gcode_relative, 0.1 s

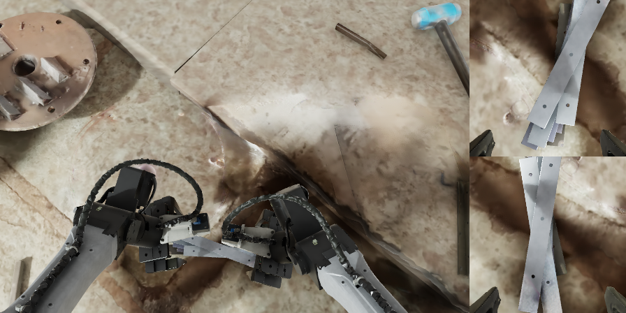R 206 -61 70, 10 46 -88, 98 -19 1, 93. L 228 96 66, 6 -46 -89, -99 -12 0, 93. Camera 68 -16 904, 38 0 -93, 1 -100 0

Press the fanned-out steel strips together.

T1 G91 G1 X0.0 Y0.0 Z0.0 A-0.3 B0.1 C-0.2 S93.2
T2 G91 G1 X0.2 Y0.4 Z-0.1
